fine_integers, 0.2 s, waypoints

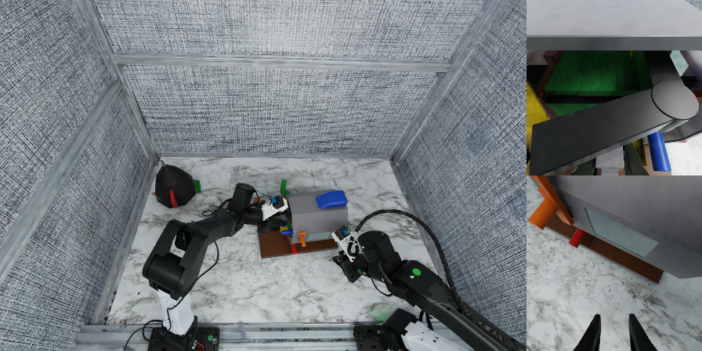R 203 -162 134, 51 36 -78, 57 -82 -1, 26. L 343 4 116, 12 -89 -43, -99 -13 0, 22. Camera -92 98 900, 63 -3 -78, -1 -100 3
20328,-16204,13379,-26570,-8341,-9303,2602,34263,368,11599,16472,-14415,10451,2185

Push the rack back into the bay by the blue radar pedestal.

20321,-16205,13372,-26573,-8347,-9282,2646,33868,-1442,10697,16289,-14513,10138,1762
